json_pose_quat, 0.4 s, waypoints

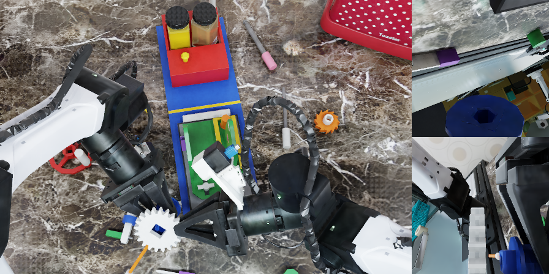R 125 34 164, -11 96 -24, 67 -10 -74, 10. L 156 70 110, -61 -56 -56, 38 -83 40, 25. Camera 1 -2 853, 36 1 -93, 0 -100 -1
{"right": {"position": [0.125, 0.034, 0.164], "rotation": [0.591, -0.721, -0.314, -0.180], "gripper": 0.010}, "left": {"position": [0.156, 0.070, 0.110], "rotation": [0.273, 0.879, 0.100, -0.378], "gripper": 0.025}}

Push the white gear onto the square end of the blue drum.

{"right": {"position": [0.124, 0.031, 0.152], "rotation": [0.594, -0.721, -0.314, -0.170], "gripper": 0.000}, "left": {"gripper": 0.000}}
